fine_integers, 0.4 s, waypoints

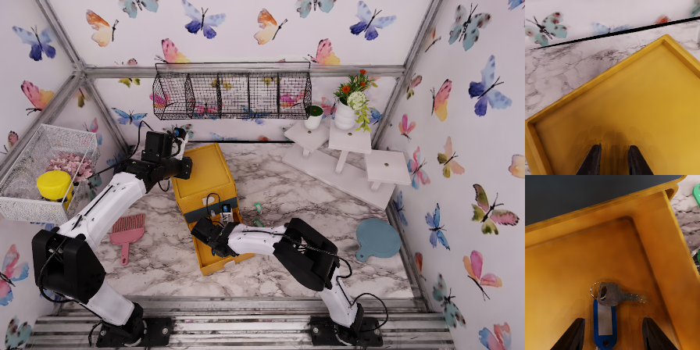R 287 51 37, 56 2 -83, 5 -100 1, 47. L 451 188 237, 71 -17 -69, -24 -97 -1, 21. Camera -117 -62 893, 62 0 -78, 0 -100 0
28719,5067,3700,-29930,-797,-9173,4664,45148,18792,23689,27858,-3457,11990,2053

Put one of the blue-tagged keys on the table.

28950,6124,2052,-29812,-1463,-9116,4194,43779,19214,21081,28439,-3560,10724,1982
